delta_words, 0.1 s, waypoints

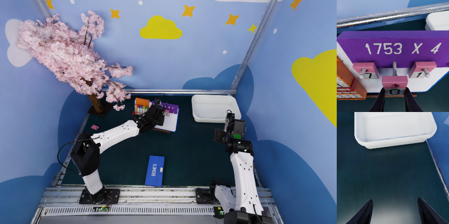R 305 681 400, 13 75 65, 98 0 -20, 63. L -52 703 545, 20 61 77, 97 -1 -25, 27. Camera 894, 1 78 63, 100 -1 0

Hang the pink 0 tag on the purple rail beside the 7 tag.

R up 1 away 1 tipaway 0 open 1 L right 2 down 4 away 6 tipnear 1 close 27
